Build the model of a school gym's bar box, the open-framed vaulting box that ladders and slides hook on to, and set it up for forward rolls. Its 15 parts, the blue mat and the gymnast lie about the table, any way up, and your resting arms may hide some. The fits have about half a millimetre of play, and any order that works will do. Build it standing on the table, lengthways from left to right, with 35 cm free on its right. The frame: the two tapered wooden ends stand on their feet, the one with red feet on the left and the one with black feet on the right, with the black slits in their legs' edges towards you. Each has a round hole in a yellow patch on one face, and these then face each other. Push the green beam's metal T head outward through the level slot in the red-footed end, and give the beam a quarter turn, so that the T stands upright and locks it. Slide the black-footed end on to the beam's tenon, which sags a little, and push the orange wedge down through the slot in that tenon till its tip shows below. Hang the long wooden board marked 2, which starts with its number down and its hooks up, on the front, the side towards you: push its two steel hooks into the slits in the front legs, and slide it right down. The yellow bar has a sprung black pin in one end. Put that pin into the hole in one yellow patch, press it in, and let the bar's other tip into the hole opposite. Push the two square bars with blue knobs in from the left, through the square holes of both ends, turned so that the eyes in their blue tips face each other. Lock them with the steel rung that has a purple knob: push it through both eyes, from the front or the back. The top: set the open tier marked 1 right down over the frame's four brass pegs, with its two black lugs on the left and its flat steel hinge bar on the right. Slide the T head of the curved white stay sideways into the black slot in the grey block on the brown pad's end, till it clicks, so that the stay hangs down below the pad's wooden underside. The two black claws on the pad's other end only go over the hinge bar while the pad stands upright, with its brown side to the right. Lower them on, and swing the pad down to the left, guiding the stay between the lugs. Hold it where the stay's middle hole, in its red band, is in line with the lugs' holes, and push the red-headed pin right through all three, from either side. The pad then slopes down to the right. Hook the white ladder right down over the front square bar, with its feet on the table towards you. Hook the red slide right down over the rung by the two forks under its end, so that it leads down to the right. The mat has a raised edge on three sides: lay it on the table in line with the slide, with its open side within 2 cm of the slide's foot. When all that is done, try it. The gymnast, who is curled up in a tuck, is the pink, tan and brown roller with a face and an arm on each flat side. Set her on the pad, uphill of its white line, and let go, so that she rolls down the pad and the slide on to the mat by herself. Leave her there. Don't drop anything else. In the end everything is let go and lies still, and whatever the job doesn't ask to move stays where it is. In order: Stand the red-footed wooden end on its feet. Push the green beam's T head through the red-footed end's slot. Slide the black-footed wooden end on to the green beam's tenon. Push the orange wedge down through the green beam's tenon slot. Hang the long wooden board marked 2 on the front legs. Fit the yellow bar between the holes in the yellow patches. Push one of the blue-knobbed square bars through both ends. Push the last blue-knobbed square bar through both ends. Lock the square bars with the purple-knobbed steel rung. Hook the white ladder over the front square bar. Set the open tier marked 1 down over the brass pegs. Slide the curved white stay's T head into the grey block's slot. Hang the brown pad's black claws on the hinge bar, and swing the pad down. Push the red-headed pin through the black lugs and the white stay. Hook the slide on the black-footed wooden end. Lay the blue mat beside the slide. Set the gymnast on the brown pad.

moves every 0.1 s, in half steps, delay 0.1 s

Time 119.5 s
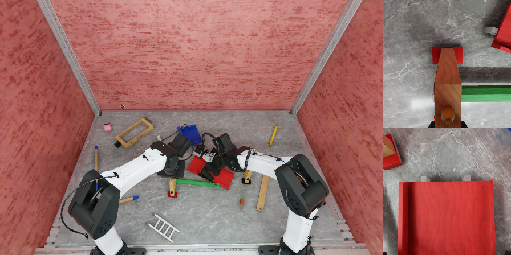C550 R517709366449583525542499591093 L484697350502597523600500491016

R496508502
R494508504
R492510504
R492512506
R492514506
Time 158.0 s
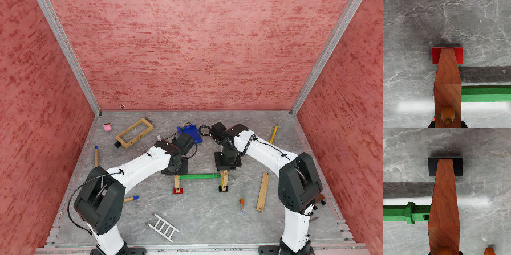C550 R539698355501600499600499503016 L488698354503596526600496503016

R496502498
R496502498
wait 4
R494502498
R488502497
R482502497
R478502497
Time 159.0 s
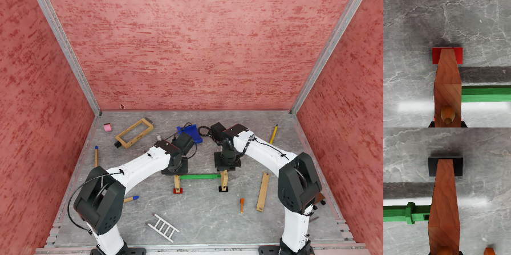C550 R538698355503600500600497503016 L488698354503596526600496503016

R474502495
R470502494500498506490
R466502492500498508490
R462502492497498510490
R458504492497498510490
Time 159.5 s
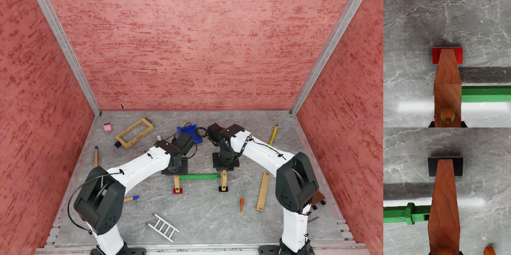C550 R538698355506600500600494503016 L487698354502596526600497503016

R454504493497498512490
R450504493497498514490 L502504498
R448504493497498516490 L504502498
R450504493499496516490 L504502498
R452504495499496518490 L506502498
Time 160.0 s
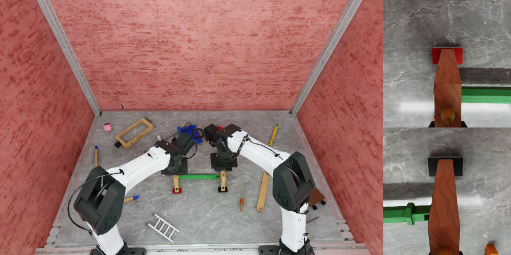C550 R536698354509600500600491503016 L487698354501596527600498504016

R454504495499496518490 L508502496498502494490
R456504498499498518490 L510502497498502494490
R456504498499498518490 L510502497498504494490
R456504498499498518490 L510502497498504494490
R456504498499498518490 L510502497498502494490
R456504498499496518490 L510502497498504494490
R458504498499496518490 L510502497498504494490
R458504498499496518490 L510502497498504494490
R456504498499496518490 L510502497498504494490
R456504498499496518490 L510502497498504494490
R458504498499496518490 L510502497498504494490
R458504498499496518490 L508502498498502494490
R456504498499496518490 L508502498
R458504498499496518490 L508502498
R458504498499496518490 L508502498
R458504498499496518490 L508502498
R456504498499496518490 L508502498
R458504498499496518490 L508502498
R464504498499496518490 L508502498
R470502498499496518490 L508502498
R474502499499496518490 L508502498
R480502501499498518490 L508502498
R486502501499496518490 L508502498
R492502502499496518490 L508502498
R496500502499496518490 L508502498
